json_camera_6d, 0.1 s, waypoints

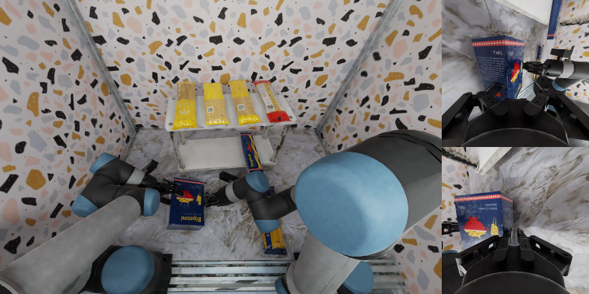R -58 246 768, -66 46 60, 76 39 53, 14. L -178 205 695, 72 54 44, 69 -49 -53, 85. Camera 794, 2 -64 -77
{"right": {"position": [-0.058, 0.246, 0.768], "rotation": [-0.006, -0.797, 0.604, 0.755, 0.392, 0.526], "gripper": 0.014}, "left": {"position": [-0.178, 0.205, 0.695], "rotation": [0.067, -0.685, 0.725, 0.690, -0.493, -0.530], "gripper": 0.085}}

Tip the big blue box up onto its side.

{"right": {"position": [-0.044, 0.248, 0.778], "rotation": [0.008, -0.793, 0.610, 0.676, 0.454, 0.581], "gripper": 0.014}, "left": {"position": [-0.146, 0.184, 0.676], "rotation": [0.073, -0.692, 0.719, 0.682, -0.491, -0.542], "gripper": 0.085}}
